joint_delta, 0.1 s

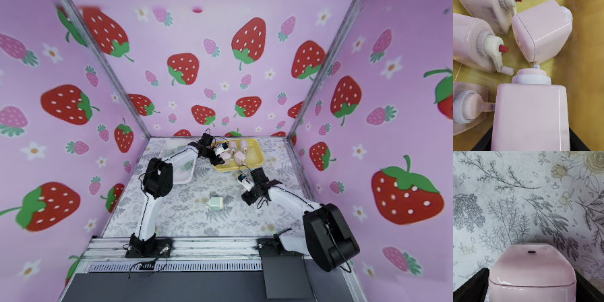R joints 20 78 37 -28 -9 -22, 250 -184 46, 27 28 -92, 70 -72 -1, 79. L joints -28 136 111 -33 26 36, 477 -27 77, 22 -61 -76, -94 -33 -1, 56. Camera -53 -57 801, 64 0 -77, -1 -100 0

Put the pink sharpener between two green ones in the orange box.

R499500499505503503460 L500523490507497501513
